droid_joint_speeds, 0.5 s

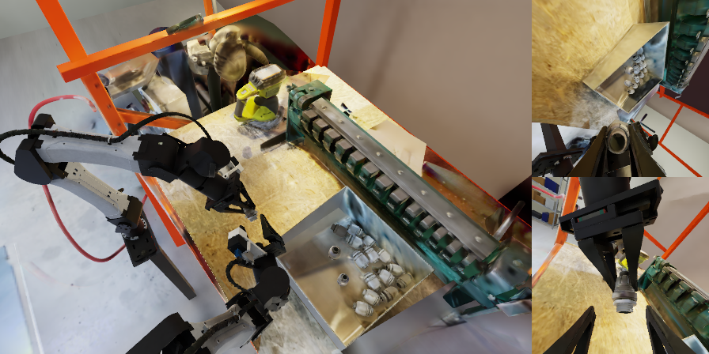R joints 12 84 23 60 -63 -32, 278 -21 203, 27 96 -1, 83 -23 51, 59. L joints -32 71 60 -34 8 -94, 286 19 218, 51 -49 -70, 64 -33 70, 25. Camera 137 -301 875, 30 47 -83, 85 -52 1

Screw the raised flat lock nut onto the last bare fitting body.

[0.00, 0.01, 0.00, 0.02, -0.01, 0.01, 0.35, -0.22, 0.09, 0.14, -0.16, -0.39, -0.13, 1.00]
